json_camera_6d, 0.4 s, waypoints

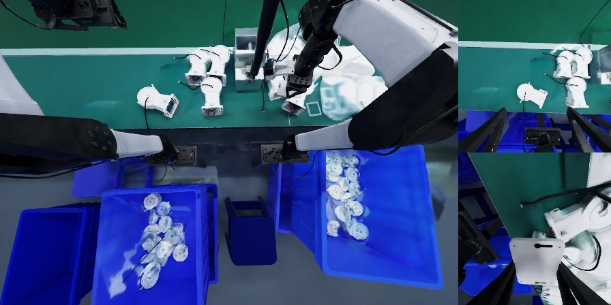R 230 -241 481, 5 18 98, 21 -96 16, 59. L -304 -309 308, -3 -33 94, 100 -5 1, 95. Camera 569, 0 -17 -99
{"right": {"position": [0.230, -0.241, 0.481], "rotation": [-0.977, -0.195, 0.085, 0.206, -0.965, 0.164], "gripper": 0.059}, "left": {"position": [-0.304, -0.309, 0.308], "rotation": [-0.043, -0.941, -0.335, 0.999, -0.050, 0.013], "gripper": 0.095}}

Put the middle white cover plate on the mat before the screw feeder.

{"right": {"position": [0.120, -0.207, 0.499], "rotation": [-0.902, -0.417, 0.113, 0.432, -0.881, 0.193], "gripper": 0.044}, "left": {"position": [-0.304, -0.309, 0.308], "rotation": [-0.043, -0.941, -0.335, 0.999, -0.050, 0.013], "gripper": 0.095}}
